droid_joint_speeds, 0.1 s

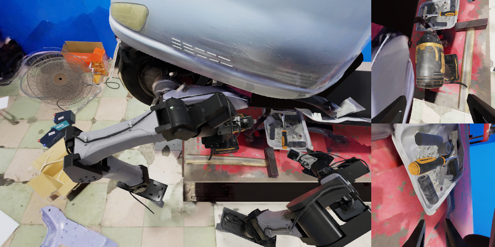R joints -42 92 45 -4 -38 -116, 350 -394 97, 79 13 -60, 61 -10 78, 27. L joints -55 73 84 -60 -14 23, 227 -14 304, 57 -37 -74, -81 -40 -43, 82. Camera -83 -2 812, 48 17 -86, 34 -94 0

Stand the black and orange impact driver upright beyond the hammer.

done
